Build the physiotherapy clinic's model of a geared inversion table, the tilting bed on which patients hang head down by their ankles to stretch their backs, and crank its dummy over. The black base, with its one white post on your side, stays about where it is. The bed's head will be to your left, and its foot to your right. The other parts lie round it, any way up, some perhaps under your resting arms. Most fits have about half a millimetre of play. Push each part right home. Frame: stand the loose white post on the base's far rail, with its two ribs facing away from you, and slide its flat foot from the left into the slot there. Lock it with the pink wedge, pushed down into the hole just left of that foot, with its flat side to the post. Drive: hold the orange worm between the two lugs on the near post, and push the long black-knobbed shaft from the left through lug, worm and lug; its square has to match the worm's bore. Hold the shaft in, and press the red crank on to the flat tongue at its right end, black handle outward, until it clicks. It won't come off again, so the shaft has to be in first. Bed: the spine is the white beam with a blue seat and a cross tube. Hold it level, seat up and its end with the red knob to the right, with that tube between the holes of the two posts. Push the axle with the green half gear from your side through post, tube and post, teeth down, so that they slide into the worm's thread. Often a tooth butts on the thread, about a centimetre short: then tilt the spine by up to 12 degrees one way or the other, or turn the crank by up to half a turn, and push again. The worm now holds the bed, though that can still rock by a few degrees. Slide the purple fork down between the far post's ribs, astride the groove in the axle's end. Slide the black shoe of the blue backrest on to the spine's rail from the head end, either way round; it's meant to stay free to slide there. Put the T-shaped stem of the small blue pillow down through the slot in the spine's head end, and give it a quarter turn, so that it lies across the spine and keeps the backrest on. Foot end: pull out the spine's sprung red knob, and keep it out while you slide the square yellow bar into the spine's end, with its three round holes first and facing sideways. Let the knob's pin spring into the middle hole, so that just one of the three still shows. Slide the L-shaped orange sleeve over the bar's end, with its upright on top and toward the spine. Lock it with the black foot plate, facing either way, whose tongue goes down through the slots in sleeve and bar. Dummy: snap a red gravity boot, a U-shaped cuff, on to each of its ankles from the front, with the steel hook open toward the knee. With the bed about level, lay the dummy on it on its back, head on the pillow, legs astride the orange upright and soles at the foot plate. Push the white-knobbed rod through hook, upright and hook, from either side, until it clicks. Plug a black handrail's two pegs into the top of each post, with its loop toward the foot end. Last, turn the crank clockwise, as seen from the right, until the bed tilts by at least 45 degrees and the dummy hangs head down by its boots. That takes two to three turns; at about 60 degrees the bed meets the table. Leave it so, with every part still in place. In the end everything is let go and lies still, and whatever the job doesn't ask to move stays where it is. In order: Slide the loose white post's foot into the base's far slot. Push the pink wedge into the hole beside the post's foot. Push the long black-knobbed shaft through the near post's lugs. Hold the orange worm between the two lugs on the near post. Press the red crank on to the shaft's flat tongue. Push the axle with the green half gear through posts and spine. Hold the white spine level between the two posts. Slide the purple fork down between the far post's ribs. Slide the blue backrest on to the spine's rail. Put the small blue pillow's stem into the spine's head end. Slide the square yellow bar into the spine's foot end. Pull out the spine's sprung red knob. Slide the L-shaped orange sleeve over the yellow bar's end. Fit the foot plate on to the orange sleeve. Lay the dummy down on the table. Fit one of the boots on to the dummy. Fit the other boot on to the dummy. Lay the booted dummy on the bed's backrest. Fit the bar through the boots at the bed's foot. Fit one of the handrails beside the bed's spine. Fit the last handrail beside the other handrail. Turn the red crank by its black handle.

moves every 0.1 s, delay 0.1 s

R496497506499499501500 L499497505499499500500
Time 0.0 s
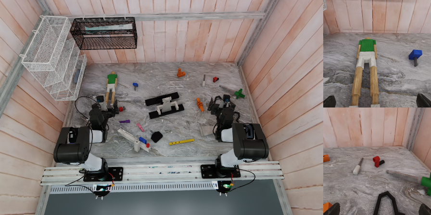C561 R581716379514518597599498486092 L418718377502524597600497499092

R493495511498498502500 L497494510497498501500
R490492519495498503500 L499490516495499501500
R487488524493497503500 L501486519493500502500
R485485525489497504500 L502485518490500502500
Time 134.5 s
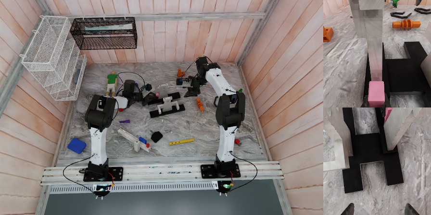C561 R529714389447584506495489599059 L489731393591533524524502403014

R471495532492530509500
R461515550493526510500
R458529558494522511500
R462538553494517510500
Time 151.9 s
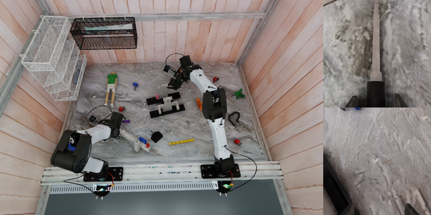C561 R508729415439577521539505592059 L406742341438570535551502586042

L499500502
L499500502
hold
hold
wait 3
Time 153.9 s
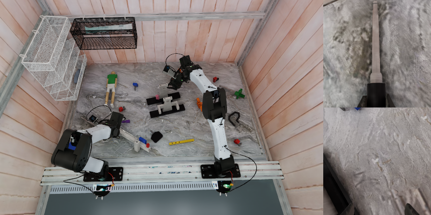C561 R508729415439577521539505592059 L405742342437569536552503585020

L500499500500500500481
R507493494497503499500 L502493499
R515487488495507497500 L504488498
R523478477492510496500 L507479498
R530468469491513495500 L509471499
R538455461491516494500 L510469501504499499490
R543449455491518493500 L508471499503499500490
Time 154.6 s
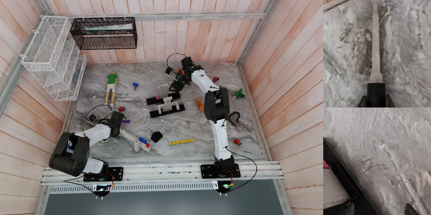C561 R512729409444581517543511589059 L406739341437570534552505585020

R546456446490519492494 L504480496
R546465441488520491494 L501487497
R546477436487520490493 L500490499
R547483435487520488500 L501490502503499501490
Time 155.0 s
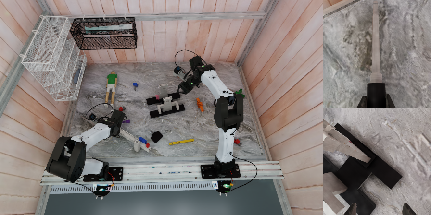C561 R525714393454587519560515579053 L408734340438570535552504585020

R545493432488520485492 L501490504504499501490
R543499431489520482493 L501490505504499501490
R538520460495520476487 L501489505504499501490
R535539491500521471490 L502489505504500501490
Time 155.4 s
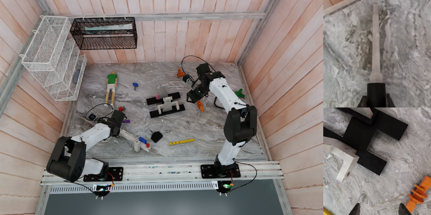C561 R538712374470594516575513565042 L408735339438571534552505585020

R532548512504523471494 L502490505504500501490
R533550520506526473500 L502489506504500501490
R540533514508529478500 L502489506504499501490
R544515508510530483500 L501489506505499501490
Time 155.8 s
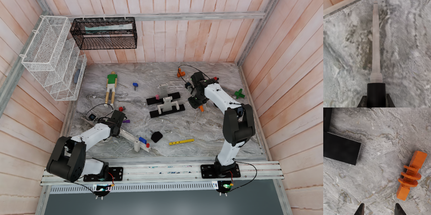C561 R546726373498598518586493550035 L408735339438571534552505585020

R539504499509526487500 L502490506504500501490
R534499494508523490500 L501490505504500501490
R521496495506515495500 L501490505504500501490
R510496497504508499500 L501490505504500501490
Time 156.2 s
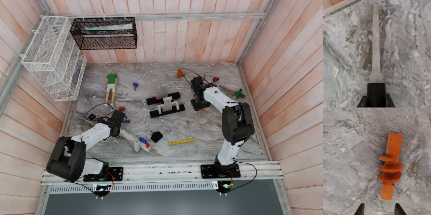C561 R555732373514597520593480530035 L408734339438571534552505586020

R504495500503504500500 L501490505504500501490
R504495499503503499500 L501490505504500501490
R504495498502503499500 L501491505504500501490
R504495498502503499500 L501491505504500501490
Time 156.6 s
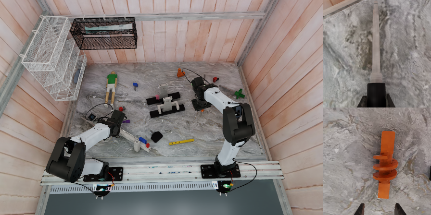C561 R556732373515597521594479527035 L408734339438571534552504586020

R504495498502503499500 L501492505503500501490
R504495498502502499500 L501492505503500501490
R504495498502502499500 L501492505503500501490
R504495498 L501492505503500501490
R504496498 L501492505503500501490
R504495498 L501492504503500501490
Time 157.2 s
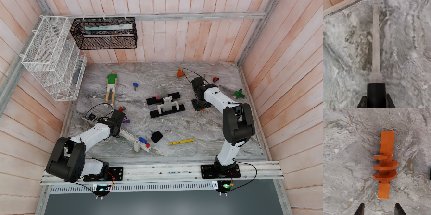C561 R556732373515597521594480527035 L408734340438570535552503586020

R504495498 L500494502
R504495498502502499500 L499497500
R504496498 L499498500
R504495498
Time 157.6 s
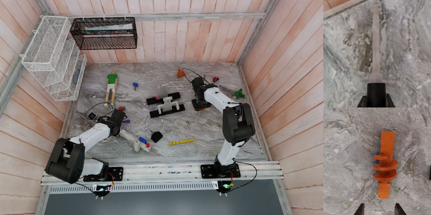C561 R556732373515597521594480527035 L408732341438570536552502585020

R504496498
R507498498503503498500 L500499500
R510501498503504497500 L501500500500500500490
R511511499502503497500
R511519502501502497500
R510523504
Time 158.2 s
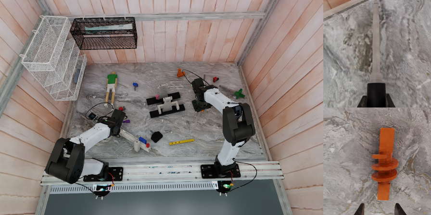C561 R557734372516596521594479525035 L409732341438569536552502585020

R509527505500501499500
R506519505
R505509506501500499500
R502502505
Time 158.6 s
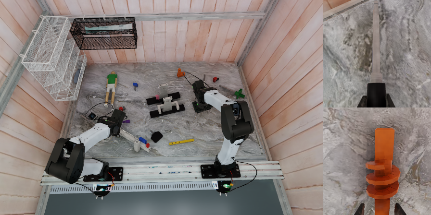C561 R558739374517596521595479524035 L409732341438569536552502585020

R502501503
R503501502
R503502501
R503502500
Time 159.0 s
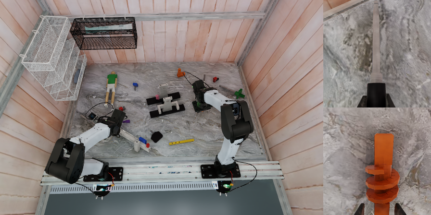C561 R558740375516596522595479524035 L409732341438569536552502585020

R503502500
R503502500
R503502500
R503502500
R503502500
R503502500
R503502499
R503502499
R503502499
R503502499
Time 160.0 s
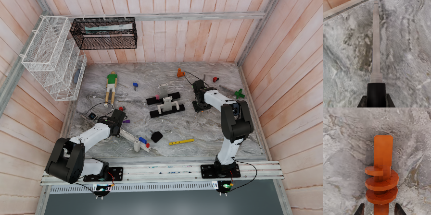C561 R558739375516596523595478524035 L409732341438569536552502585020

R503502499
R502502499
R501502499499500499466
R500501499499500499466
R500501499500500500485
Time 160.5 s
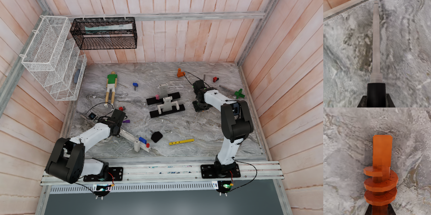C561 R559740375517596522595478524016 L409732341438569536552502585020

R500501499500500500485
R500501499500500500485
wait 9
R496488496 L500495500497502499490
R492476493 L499490499494504498490
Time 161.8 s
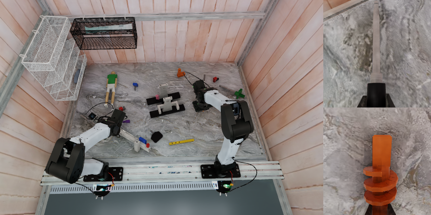C561 R559740375517596523595478524016 L409732341438569536552502585020

R489463492500496500490 L499485498489509497490
R487451494502493500490 L498484495484514496490
R476450497507482501490 L498482490479520495490
R468456498511472501490 L500482487475525494490
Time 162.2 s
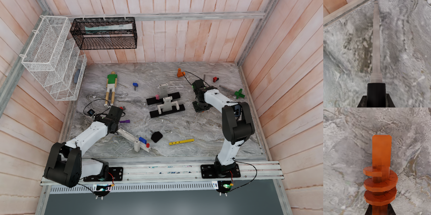C561 R557735372517596521594478528015 L408727341442573535559508581020

R464460493512465500490 L504482484473530493490
R464462489512462499490 L507482482473534492490
R466458488514461498490 L511483480475537491490
R467454488516460498490 L513483479477539489490
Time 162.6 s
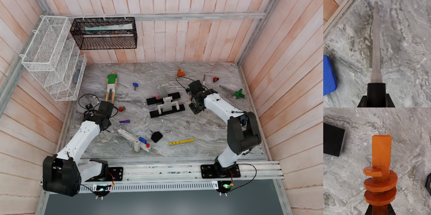C561 R549725369509594534580473553016 L407719338454583530577520561020

R468455487518460496490 L517483479480540488490
R469456486518461496490 L521483480482541487490
R468462487519461494490 L526484481485542485490
R468465488519461494490 L529484483487542483490
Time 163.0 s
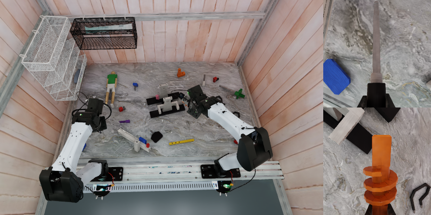C561 R541715363498587549554460574016 L410713333472592526594521527020

R465472492520462493490 L533485486489542481490
R462476495520462494490 L536487488490541479490
R457487501519463494490 L540488492492541477490
R453495505518464494490 L541489495494539475490
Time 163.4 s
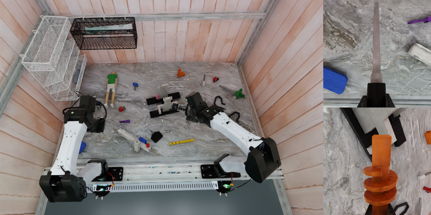C561 R533712358486581558520445581016 L416707330494598521599509490020

R452499508518468496490 L544489501496537471490
R451501510517470497490 L546488505497536469490
R455500510515475500490 L549492511497533465490
R459497510513479501490 L551494515497530463490
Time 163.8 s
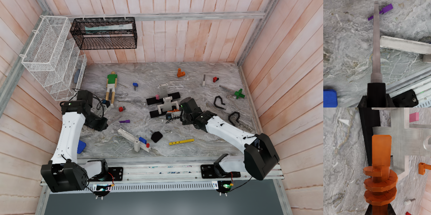C561 R524716358476576560493437577016 L423705330516598511592489462020

R471489510510487503490 L552499518495525462490
R483484509507493504490 L553501518494522462490
R489483506505496504490 L550505519494517463490
R490484505504497504490 L548507518493513463490
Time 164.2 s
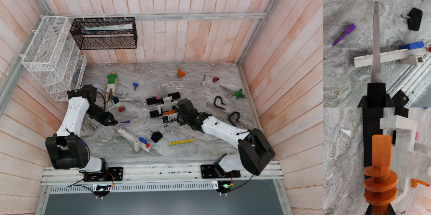C561 R518719360470573561480432571016 L435710337546589492570458442020

R489484503504497505490 L544508517493510464490
R489484504504498505490 L541509518494507464490
R490485504503498505490 L536507517496505465490
R490485504503498505490 L533505517498504465490
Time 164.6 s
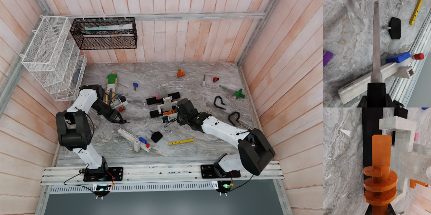C561 R518719360470573562480432570016 L444718342564573475550436442020

R491485503503498505490 L525499518502501466490
R490485503503498505490 L518493518504499467490
R490485503503498505490 L513485514506497470490
R490485503503498505490 L509480512507496473490
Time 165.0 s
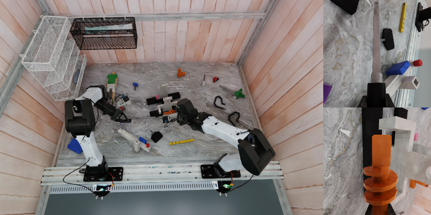C561 R518719360470573562480432570016 L449725347576557469530427439020

R490485503503498505490 L507483507507496480490
R490485503503498505490 L505488504507498486490
R491486503503498504490 L506489502504497489490
R493487503503499504490 L506489501501496490490
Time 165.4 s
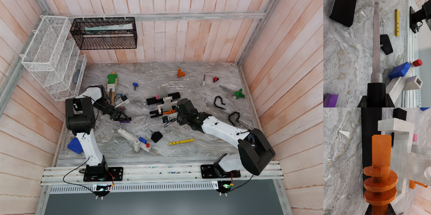C561 R517719360469572562480431570016 L449724349581551472520430432020

R494487503503499503490 L506489501499495490490
R494488503502499503490 L506489501499494490490
R495488503502499503490 L506489501498494490490
R495488503502499503490 L506489501498494491490
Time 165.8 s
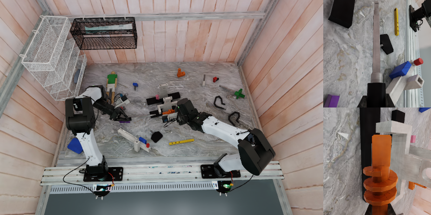C561 R517718360468572562480431570016 L449724349581551472519432430020

R495489503502499502490 L506489501497494491490
R496489503502500502490 L506489501497494491490
R496489503502500502490 L506489501497494491490
R496490503 L506489501497494491490
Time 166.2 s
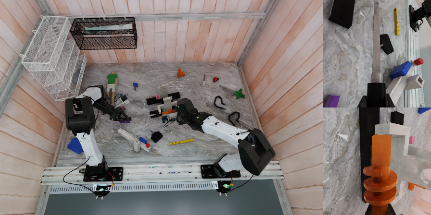C561 R516718360467572562480431570016 L449724349581551472519432429020

R497490503 L506489501497494491490
R497490502 L506489501497494491490
R497490502 L506489501497494491490
R497490502 L506490500497494492490
R497490502 L505492500497496494490
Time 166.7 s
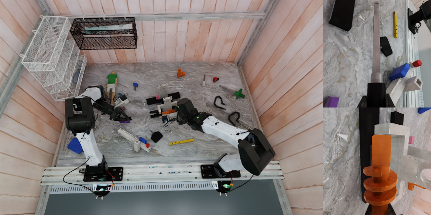C561 R516718360467572562480431570016 L449724349583549473518431430020

R497490503 L505493500498497495490
R497491502 L504493501498497495490
R498494501 L504493501498497496490
R499496500 L504494501498497496490
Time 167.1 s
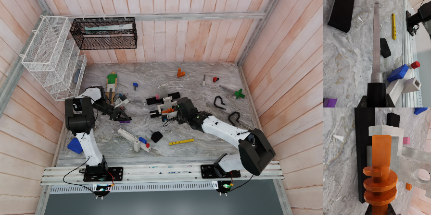C561 R516716361466570563481430569016 L450723349584547474517430430020

R499497500 L504494501498497496490
R499497500 L504494501498497496490
R499497500 L503494501498497496490
R499497500 L503494501498497496490
R499497500 L503494501498497496490
R499497500 L504494501498497496490
R499498499 L504494501498497496490
L503495501498497497490
L503496501498498497490
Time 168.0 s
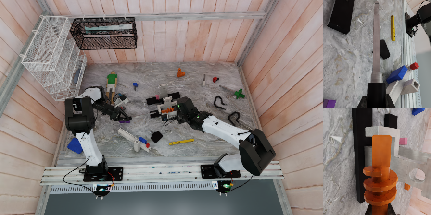C561 R515715362466570563482429568016 L450723349585546474517430431020

L502497500498498497490
L502497500499498498490
L502497501499498498490
L502497501499498498490
L502497501499498498490
L502497501499498498490
L502497501499498498490
L502497501
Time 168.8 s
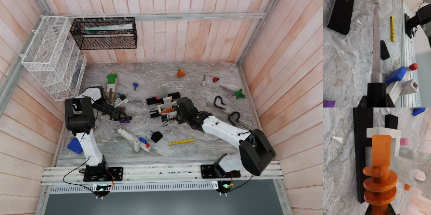C561 R515715361466570563481429568016 L450722349585545475517430431020

L501498500
hold
hold
hold
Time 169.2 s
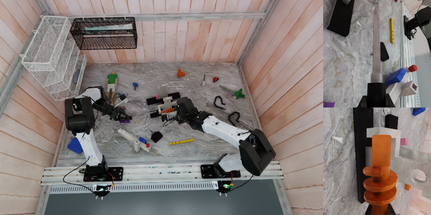C561 R515716361466570563481430568016 L450722350586544475517429431020

hold
R500503501500497503490 L503505501
R500505503500495506490 L505511503
R499507504500493508490 L505510503
R498510505500491509490 L504509504
R496512507500492506490 L503506503
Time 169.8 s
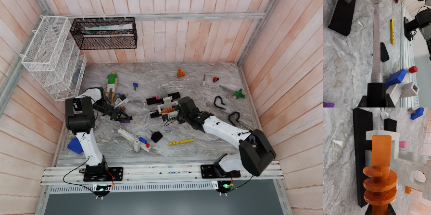C561 R515716362460569561483429569016 L451723350587544476518428433020

R494513510501494504490 L503505503
R494513508501496502490 L503505502
R497512505500497500490 L503505502
R500509503 L502504502
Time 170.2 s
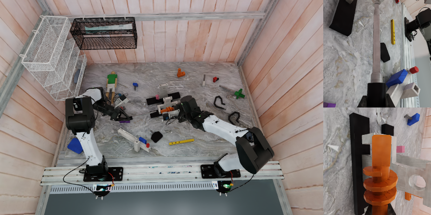C561 R513717364454566560484428567016 L451723350587544476518428433020

R501509502 L502504502
R502510502 L503504502
R502510502 L503504502
R502510502 L502504502
R502510502 L502504502
R502510502 L502504502
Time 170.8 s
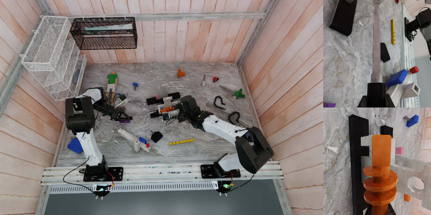C561 R513717364454565560484427567016 L451724350587544476518428433020

R502510501 L503504502
R502508499 L503504502
R501505499 L502504502
R501502499 L502504502
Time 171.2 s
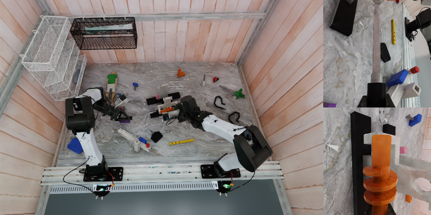C561 R513719364454566559483428567016 L451724350587544476518428433020

R501502499 L502503501
R501502499 L502503501
R501502499 L502503501
R501502499 L502503501
R501502500 L502503502
R501502500 L502502501
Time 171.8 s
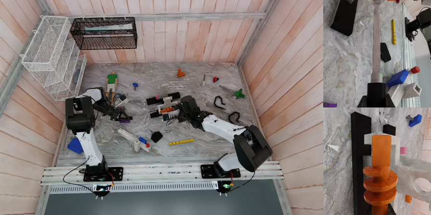C561 R513719364454566559483428567016 L451724350587544476518428433020

L502502501
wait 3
R503502500
R505502501
R507502502500501499490
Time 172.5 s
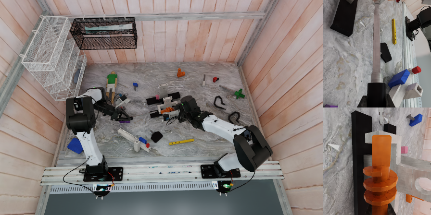C561 R514720364454566559483428567016 L451724350587544476518429432020

R507500502
R504500501501502498490
R503500501501503497490
R503501502501505495490
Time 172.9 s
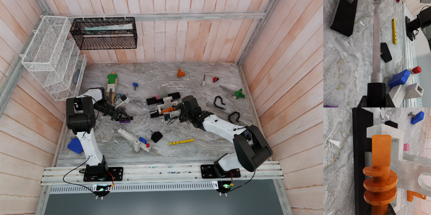C561 R515720365454567559482428568016 L451725350586544476518429432020

R503502503502507494490
R503503505502509493490
R502503506502510493490
R500504510502509494490
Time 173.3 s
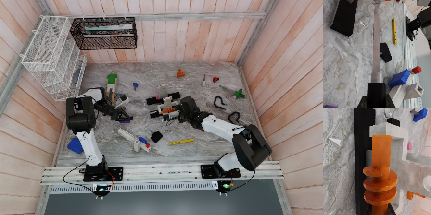C561 R515722365458568560481428567016 L451725350586544476518429432020

R497503513502508496490
R497499513502506498490
R498494510503505499490
R499494509502505500490
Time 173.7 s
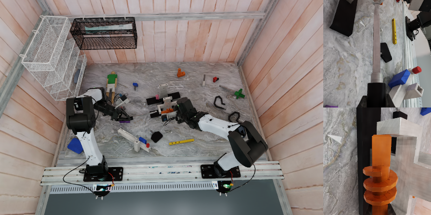C561 R514725366464570561480430568016 L451725350586544476518429432020

R499493509502505500490
R499493509502504500490
R499494509502504500490
R499494509502504500490
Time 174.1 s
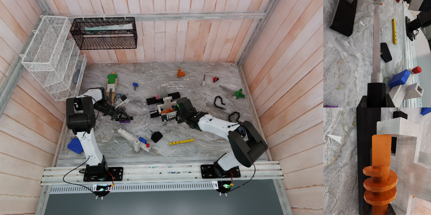C561 R514725366464570562480430568016 L451725350586544476518429432020

R498494508502504500490
R498493508502504500490
R498493509502504500490
R499494509502504500490
R499493509503504501490
R498493509503504501490
R498497503501502500490
R499500498499500499490
R499499500500501499490
R499498502
R500497504501503499490
R499496504501503499490
R499495506501503499490
R498495507501504499490
R498495507501504499490
R498495507502504499490
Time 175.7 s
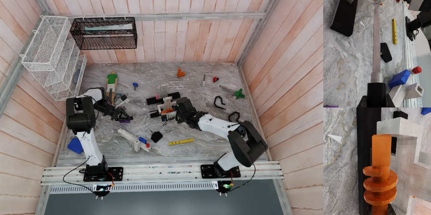C561 R514725366464570561479430568016 L451725350586544476518429432020

R499494509502504500490
R500493511503504501490
R500493511503504501490
R498493510502503501490
R497493509502503501490
R497493509503503501490
R497493509503503501490
R498493509502503501490
R497493509502503501490
R497493509502503501490
R497493509503503501490
R497493509503503501490
R498493509502503501490
R497493509502503501490
R497493509503503501490
R497491512503504501490
R498489514504505501490
R497488516505506501490
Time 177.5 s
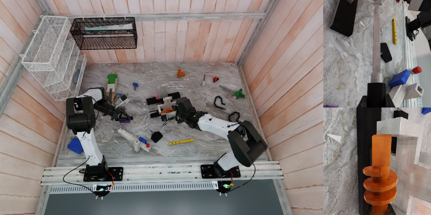C561 R514725366465571561479430569016 L451725350586544476518429432020

R496486518505506502490
R496486518505506502490
R497486517505506502490
R497486515505506503490
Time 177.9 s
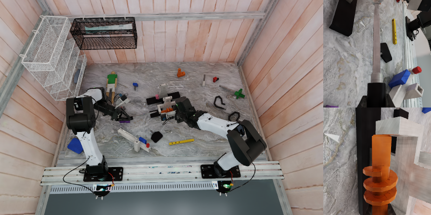C561 R514725367466571562479430569016 L451725350586544476518429432020

R497486515505505503490
R498490510504504502490
R498494505503502502490
R498494506503502502490
R498493506503502502490
R498493506503502502490
R499493506503502502490
R499493506503502502490
R499493506503503502490
R499493506503503502490
R499493506503503502490
R498493506503502502490
R498493506503502502490
R498493506503502502490
R499493506503502502490
R499493506503502502490
R498493504503502502490
R498493502503502502490
R499493501503502502490
R499492500503502502490
R501492499503502502490
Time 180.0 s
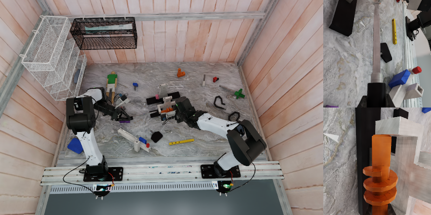C561 R514725367466571562479430568016 L451725350586544476518429432020

R501492498503502502490
R502491500502503502490
R502489501502503501490
R502488503501503501490
